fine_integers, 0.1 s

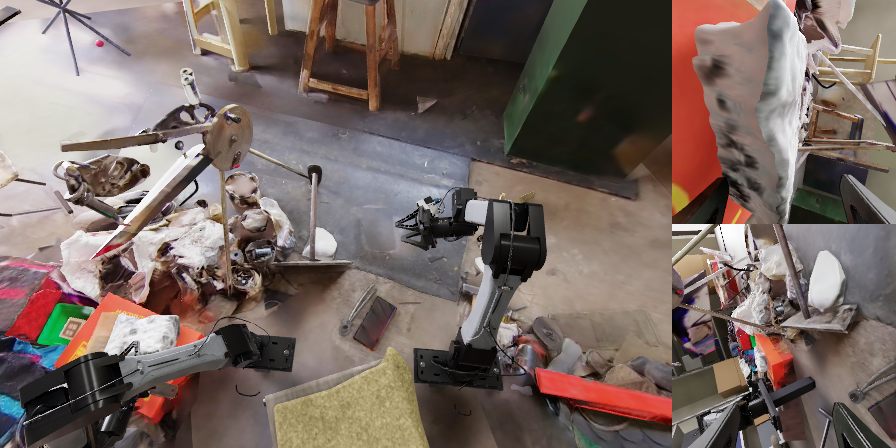R 354 -118 247, 5 91 -42, -15 -41 -90, 65. L -26 537 184, 92 14 -36, 35 8 93, 79. Camera -165 49 1137, 51 2 -86, 8 -100 2
35396,-11775,24702,-19965,1845,435,6521,-2640,53656,18419,13518,16186,10859,7906

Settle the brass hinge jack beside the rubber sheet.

35389,-11775,24695,-19966,1846,443,6528,-5428,53125,18574,13796,16254,10821,8000
